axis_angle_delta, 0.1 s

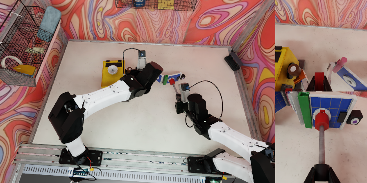R 309 -160 95, 80 28 -53, 34 -94 3, 19. L 399 38 202, 87 7 -49, 10 -100 2, 11. Camera -87 24 853, 48 3 -88, 6 -100 0

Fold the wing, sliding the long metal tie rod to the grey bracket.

right position: -1.7 1.7 -0.1; rotation: 0.24 0.20 0.95 6.5; gripper: 0.0
left position: -1.5 1.2 -0.3; rotation: 0.70 0.67 0.24 1.3; gripper: 0.0
